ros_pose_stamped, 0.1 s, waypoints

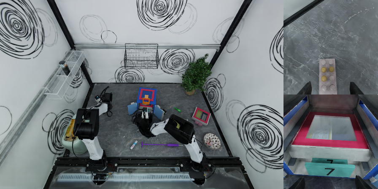R 371 17 43, 94 -9 -34, -8 -100 3, 70. L 418 384 49, 42 49 -77, 76 -65 0, 52. Camera -126 52 888, 64 0 -77, 0 -100 1
right_pose: {position: {x: 0.3708, y: 0.0169, z: 0.0431}, orientation: {x: 0.818, y: -0.024, z: 0.573, w: 0.036}}
right_gripper: {position: 0.0699}
left_pose: {position: {x: 0.4179, y: 0.3840, z: 0.0491}, orientation: {x: -0.855, y: -0.391, z: -0.309, w: 0.144}}
left_gripper: {position: 0.0515}

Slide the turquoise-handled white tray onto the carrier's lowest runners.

right_pose: {position: {x: 0.3559, y: 0.0196, z: 0.0511}, orientation: {x: 0.815, y: -0.029, z: 0.578, w: 0.022}}
right_gripper: {position: 0.0702}
left_pose: {position: {x: 0.4178, y: 0.3836, z: 0.0484}, orientation: {x: -0.853, y: -0.394, z: -0.312, w: 0.139}}
left_gripper: {position: 0.0523}
